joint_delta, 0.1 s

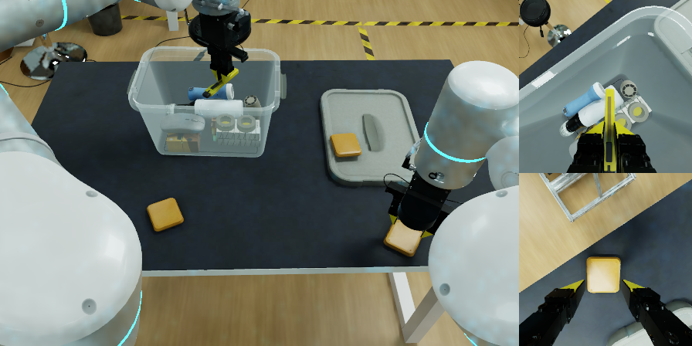R joints -124 75 -41 124 -82 57 -24, 539 -285 48, 0 0 -100, 55 83 0, 54. L joints 103 41 3 75 78 8 -84, 888 106 159, 4 -1 -100, -62 -79 -2, 13. Camera 53 44 795, 65 -2 -76, -2 -100 1

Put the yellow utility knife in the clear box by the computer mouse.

R500500500500500500500499 L463552589506499538547487
